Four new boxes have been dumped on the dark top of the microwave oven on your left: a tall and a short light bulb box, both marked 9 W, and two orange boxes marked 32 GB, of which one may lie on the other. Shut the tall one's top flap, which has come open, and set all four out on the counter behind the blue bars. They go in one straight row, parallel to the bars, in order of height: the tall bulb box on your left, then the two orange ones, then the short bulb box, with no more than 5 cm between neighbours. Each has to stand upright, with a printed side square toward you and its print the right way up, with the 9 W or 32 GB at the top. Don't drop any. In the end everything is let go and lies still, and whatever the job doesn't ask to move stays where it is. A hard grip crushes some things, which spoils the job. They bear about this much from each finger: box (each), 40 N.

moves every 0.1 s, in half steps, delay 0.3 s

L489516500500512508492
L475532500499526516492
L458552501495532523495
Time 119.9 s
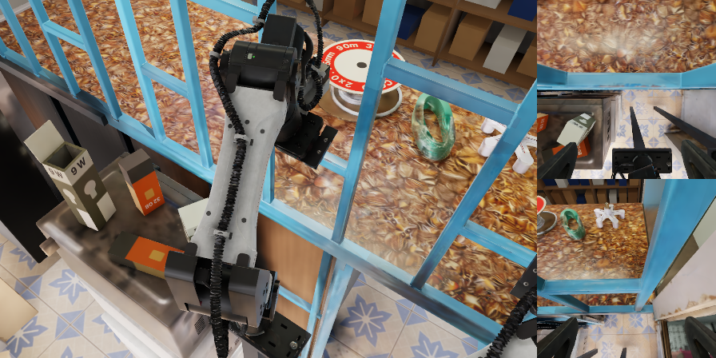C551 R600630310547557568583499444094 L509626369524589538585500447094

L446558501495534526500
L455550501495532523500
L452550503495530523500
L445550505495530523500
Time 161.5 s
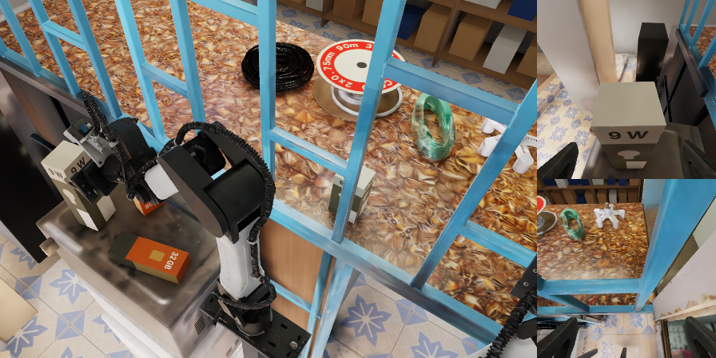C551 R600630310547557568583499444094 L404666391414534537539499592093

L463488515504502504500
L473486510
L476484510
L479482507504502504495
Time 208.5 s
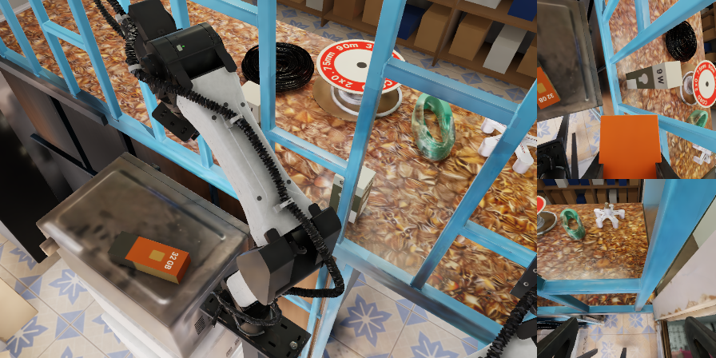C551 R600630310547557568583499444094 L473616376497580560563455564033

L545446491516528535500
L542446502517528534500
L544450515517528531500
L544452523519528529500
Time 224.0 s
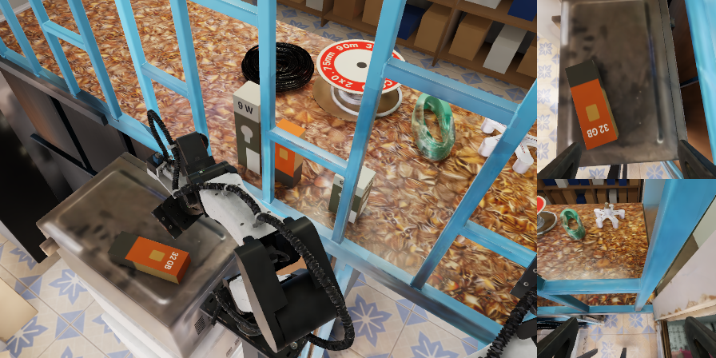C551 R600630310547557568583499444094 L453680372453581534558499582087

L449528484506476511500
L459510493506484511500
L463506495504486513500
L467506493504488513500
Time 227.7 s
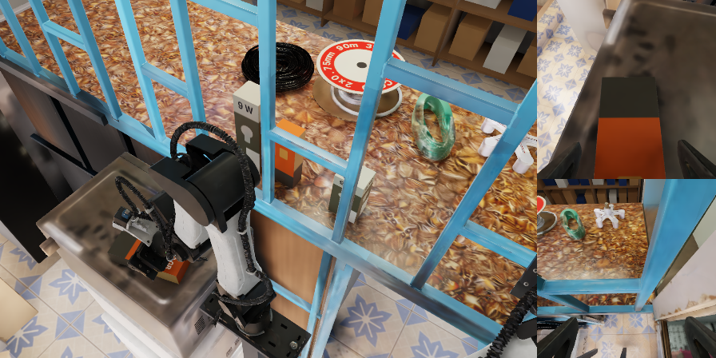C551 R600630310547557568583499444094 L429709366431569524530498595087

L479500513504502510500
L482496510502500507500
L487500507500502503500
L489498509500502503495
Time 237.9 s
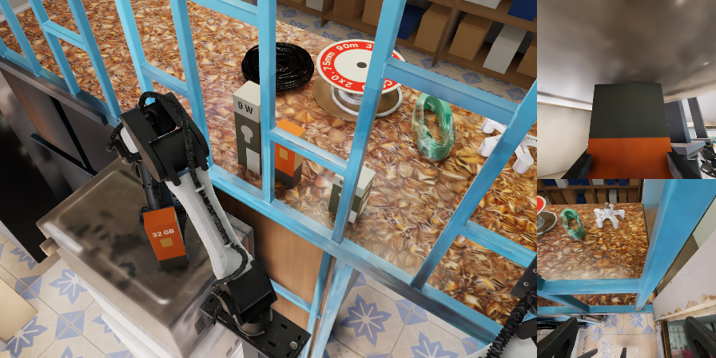C551 R600630310547557568583499444094 L444703368518575437596500528055

L490504513
L492502511
L492502511
L490498521506500506500
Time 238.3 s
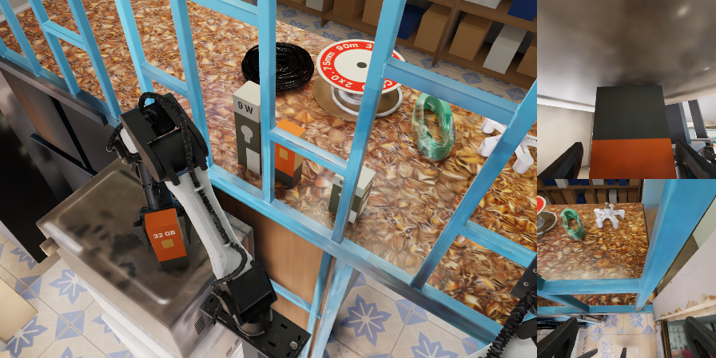C551 R600630310547557568583499444094 L444704368518575437596500528084

L489494528509502506500
L491486544513502510500
L491478555514502514500
L485462555519488521500
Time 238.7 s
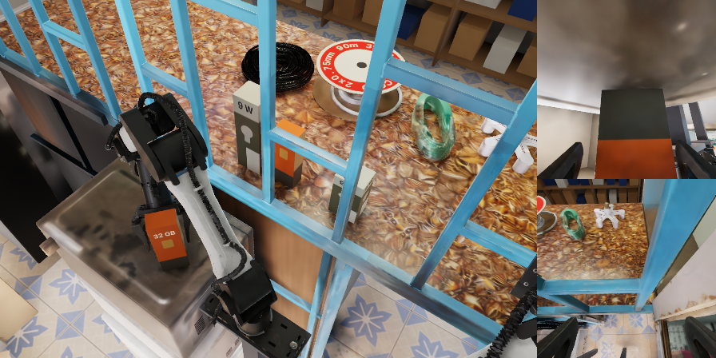C551 R600630310547557568583499444094 L442704370517576438596501528084

L479450553522472524500
L472438534523458528495
L469426526526450528495
L470416510527442529491
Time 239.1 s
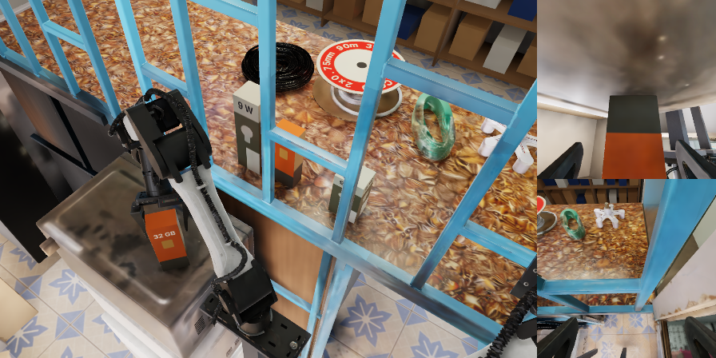C551 R600630310547557568583499444094 L440702377511581442596505526084

L469410503529438531491
L476410496527438529491
L480412495526438528493
L486418495527438527495
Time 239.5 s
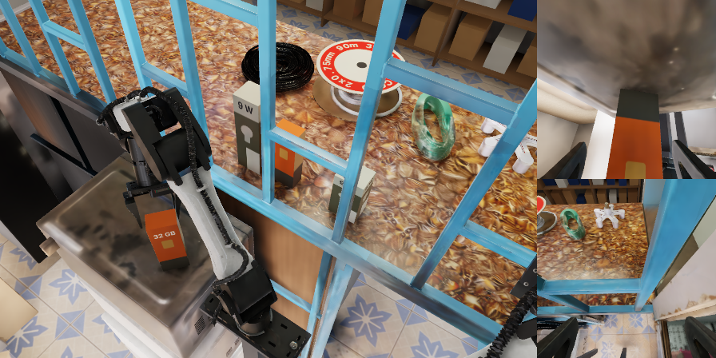C551 R600630310547557568583499444094 L437695379511586450589514544075

L489420492527438527500
L491422492527438527500
L496424490527438527500
L504434490526440525500
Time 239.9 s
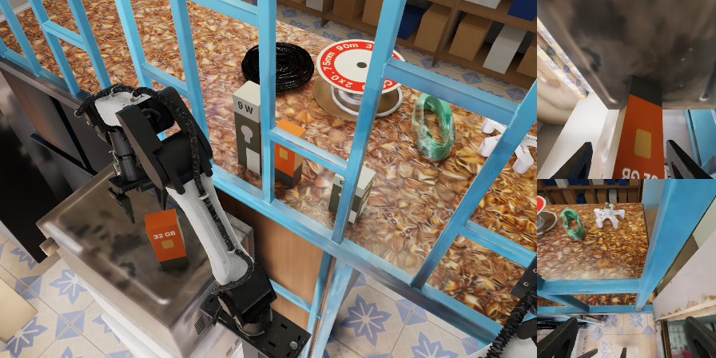C551 R600630310547557568583499444094 L434684376512591460572520566067

L508440489524440524500
L514450491524440521500
L514458494526438522500
L517468497527436521500
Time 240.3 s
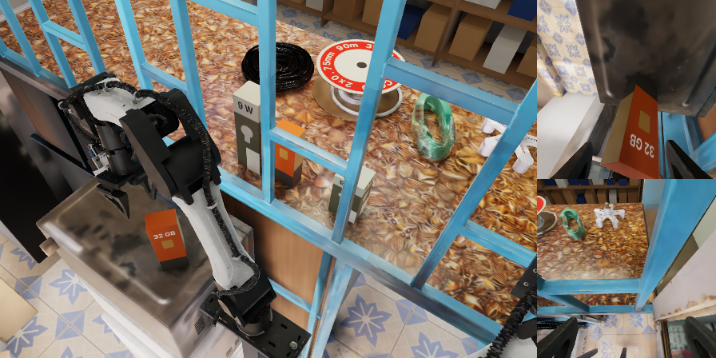C551 R600630310547557568583499444094 L433674374510595471550521584066

L514474503529434522500
L510480507530436524500
L506486511530442524500
L497490514527456521500
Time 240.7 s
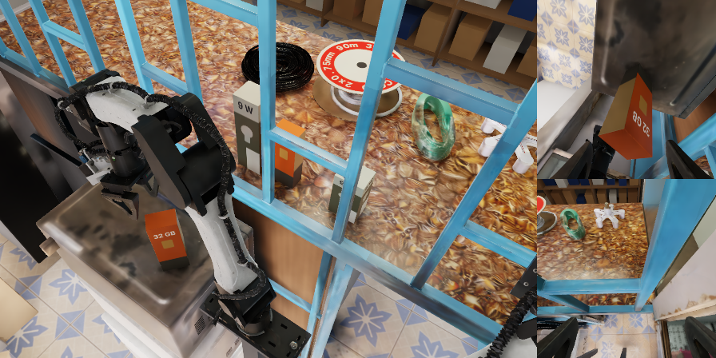C551 R600630310547557568583499444094 L438669370510597478527519594066

L495492520529454522500
L492496523531450522500
L490496521530456521500
L489492523529460519500
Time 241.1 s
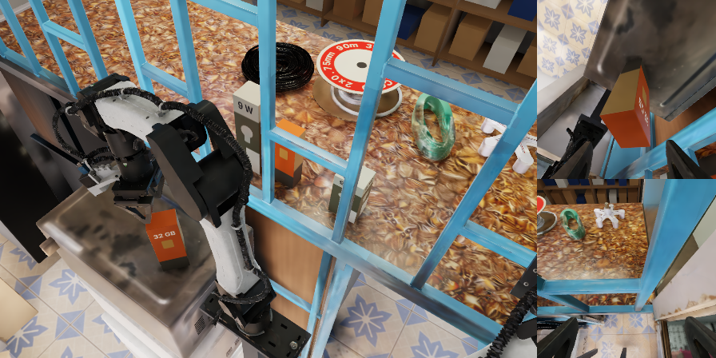C551 R600630310547557568583499444094 L442667368509598483506517598066

L488494521526464519500
L493498518526464519500
L490496519524470518500
L486492523524478518500
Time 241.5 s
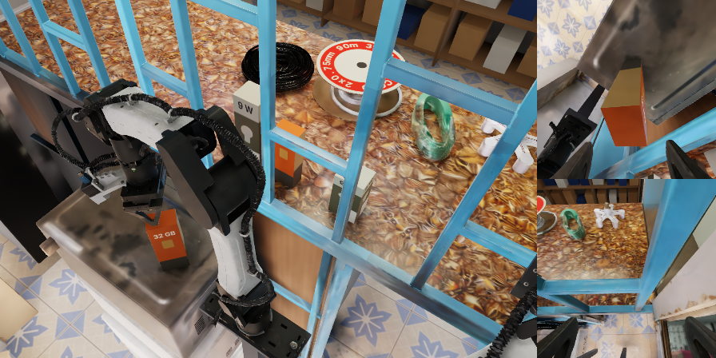C551 R600630310547557568583499444094 L444668368507599488487512598066

L479490527523484517500
L481492526521488515500
L482492524520490514500
L482492524520492514500
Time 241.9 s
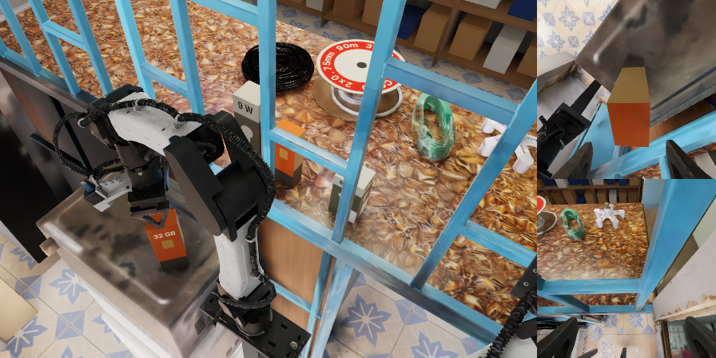C551 R600630310547557568583499444094 L446669367506599491478511597066

L482492521519494512500
L482494519514496508500
L486498514509496506500
L489502509
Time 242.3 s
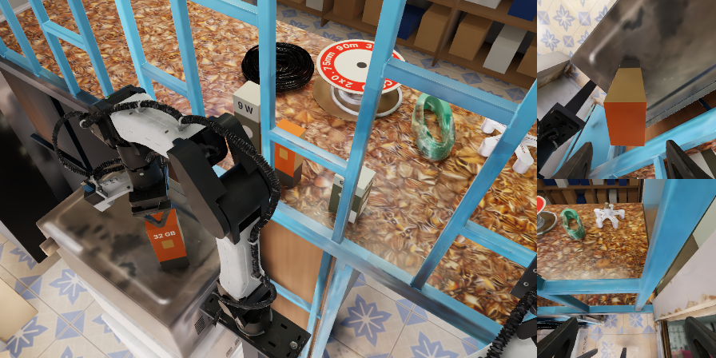C551 R600630310547557568583499444094 L446668368503600495474506596066

L494502506
hold
hold
hold
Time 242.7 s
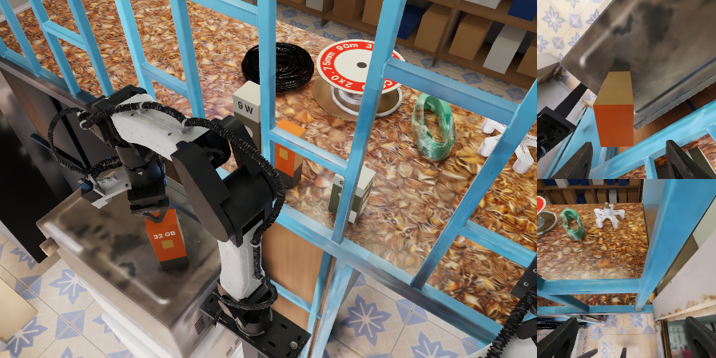C551 R600630310547557568583499444094 L444668370500600500472500596066

hold
L486516500499498513500
L470532502499494527500
L476548496496494533500
L480546492498494537500
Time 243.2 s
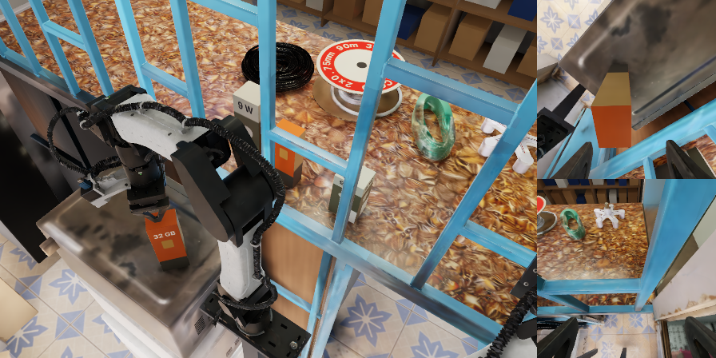C551 R600630310547557568583499444094 L444668370500600501472499596066

L489536494498498531500
L493530493496500527500
L494520494496500521500
L498514493495502514500
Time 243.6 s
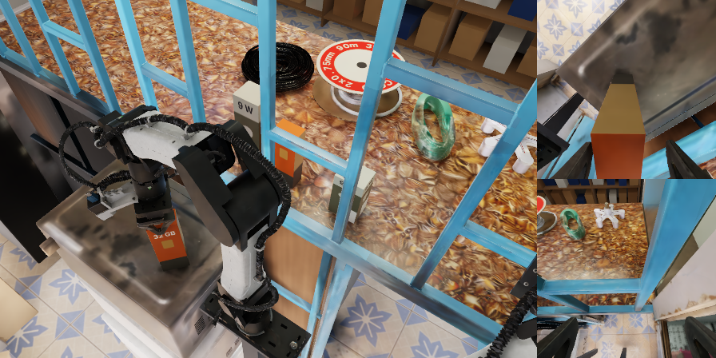C551 R600630310547557568583499444094 L444677368492600498469499595066

L499504496496502510500
L499500496497504509500
L499496496497504509495
L497494497497504509495
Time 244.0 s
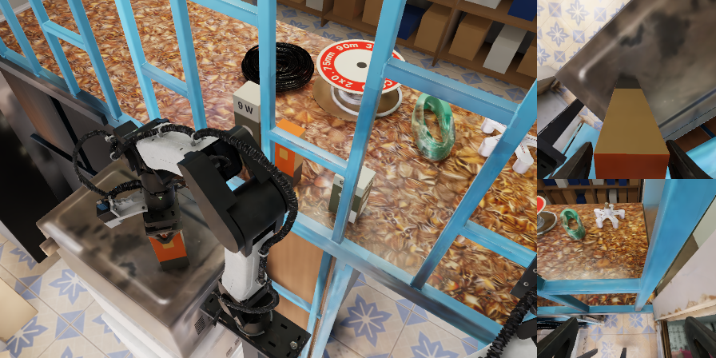C551 R600630310547557568583499444094 L446682366487599496468500595066

L496494499497504509491
L496494499496504507491
L496494499496502507491
L496494499496502507491
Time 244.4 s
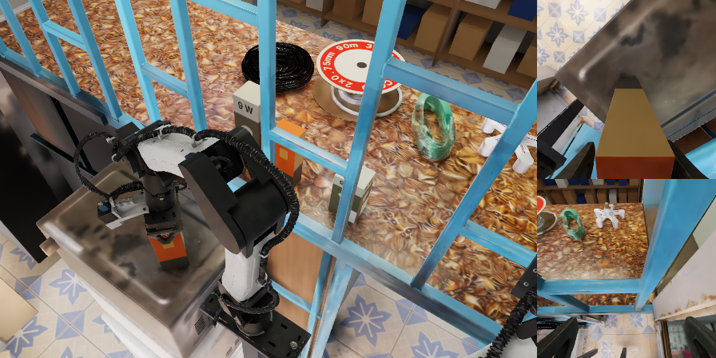C551 R600630310547557568583499444094 L446682366487599496468499595061

L496494499497502506491
L496496499499500504491
L497496497499500504491
L499498499500500503491
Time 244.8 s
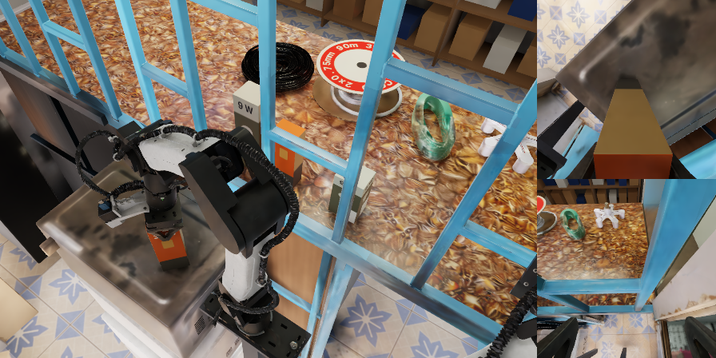C551 R600630310547557568583499444094 L446682366485599496469500595048

L500500500500500500491
L500500500500500500491
L499500501500500500491
L500500500500500500491
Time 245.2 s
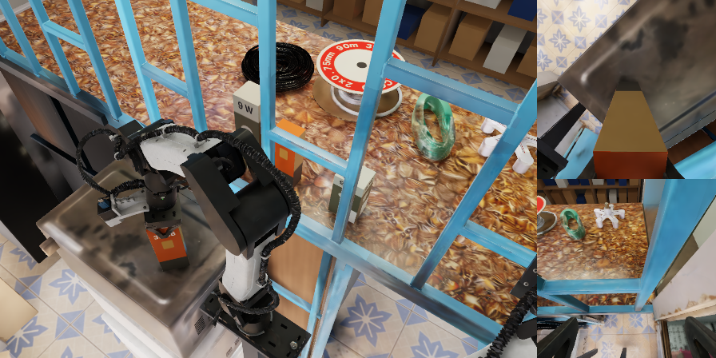C551 R600630310547557568583499444094 L446682366484599495470500595037

L500500500500500500495
L500500500500500500495
L511472489496504496495
L524446476489506492506
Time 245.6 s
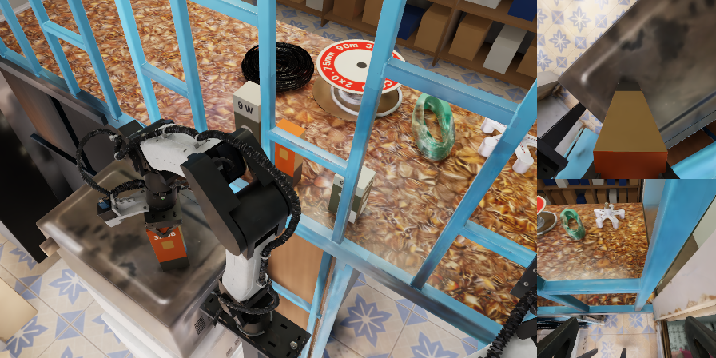C551 R600630310547557568583499444094 L446682366484598495470500595032

L532414484491522497500
L538394498494538506500
L548396505500550511500
L552408504499554513500
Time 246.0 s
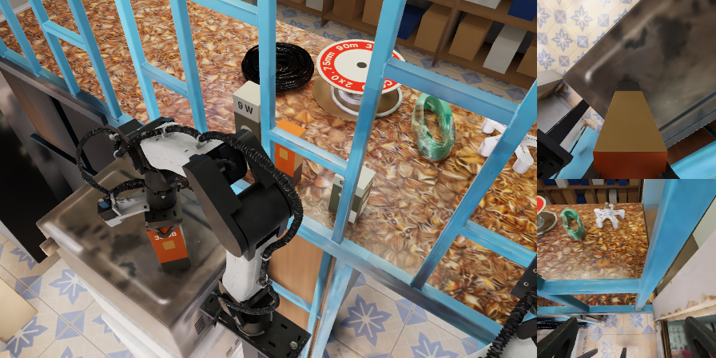C551 R600630310547557568583499444094 L447679365484599494470502596032

L554420499499554513500
L551426502499554513500
L548428502500554514500
L548428502502554516500
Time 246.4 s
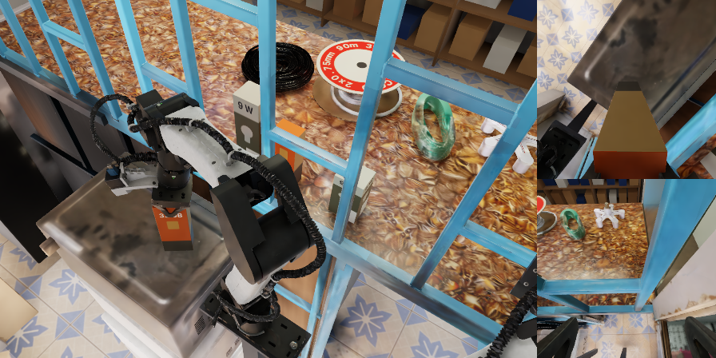C551 R600630310547557568583499444094 L454664367476597502492496600032

L547428501502554518500
L547428501503554520500
L544430501504552518500
L542432499504552518500
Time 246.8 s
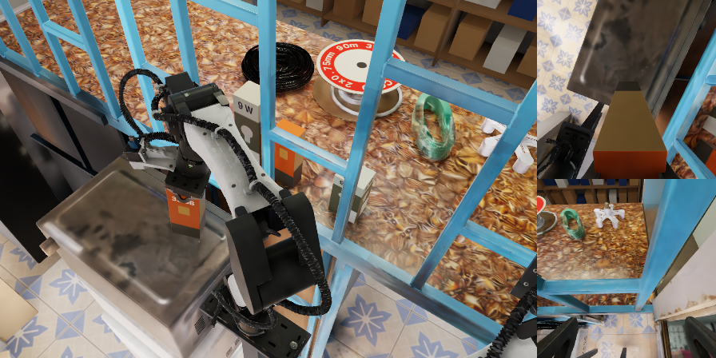C551 R600630310547557568583499444094 L463654368470595513520493598032

L540434500506552520500
L540434500506554520500
L541432498507554521500
L540432500509554520500
